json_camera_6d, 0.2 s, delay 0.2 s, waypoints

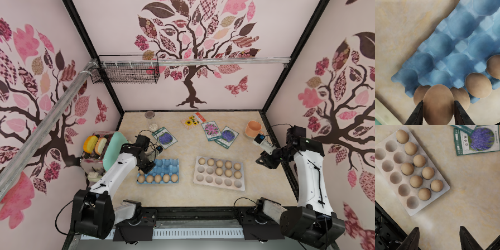R 354 160 730, -33 32 89, 70 -54 46, 49. L -215 228 835, 4 46 89, 72 60 -34, 38. Camera 888, -1 -64 -77
{"right": {"position": [0.354, 0.160, 0.730], "rotation": [-0.627, -0.778, 0.041, 0.704, -0.543, 0.457], "gripper": 0.049}, "left": {"position": [-0.215, 0.228, 0.835], "rotation": [0.691, -0.655, 0.307, 0.722, 0.601, -0.343], "gripper": 0.038}}

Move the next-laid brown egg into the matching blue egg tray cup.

{"right": {"position": [0.354, 0.160, 0.730], "rotation": [-0.629, -0.776, 0.040, 0.705, -0.548, 0.451], "gripper": 0.049}, "left": {"position": [-0.214, 0.245, 0.863], "rotation": [0.688, -0.590, 0.423, 0.725, 0.544, -0.421], "gripper": 0.033}}
